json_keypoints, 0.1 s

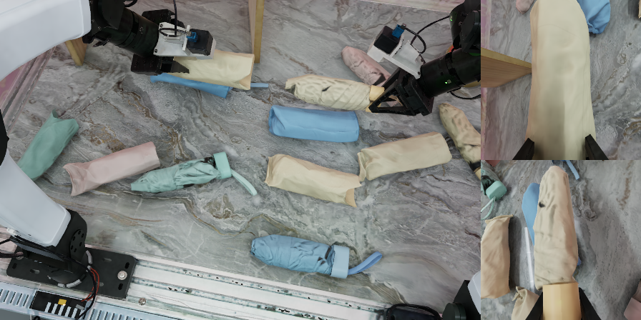R 373 -157 90, -4 66 -75, 95 -22 -24, 26. L 362 191 139, 37 -52 -77, -90 2 -44, 38. Camera -120 4 706, 47 9 -88, 19 -98 1
{"right": {"points": [377.8, -236.8, 180.2, 350.9, -152.3, 96.1, 394.8, -162.3, 84.8]}, "left": {"points": [317.6, 253.2, 231.4, 335.6, 191.6, 125.9, 387.6, 190.5, 151.3]}}

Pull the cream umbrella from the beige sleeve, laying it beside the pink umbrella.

{"right": {"points": [375.2, -223.4, 188.6, 356.3, -132.1, 112.4, 375.5, -134.5, 107.3]}, "left": {"points": [317.7, 253.2, 231.4, 352.8, 191.2, 134.3, 370.8, 190.8, 143.1]}}
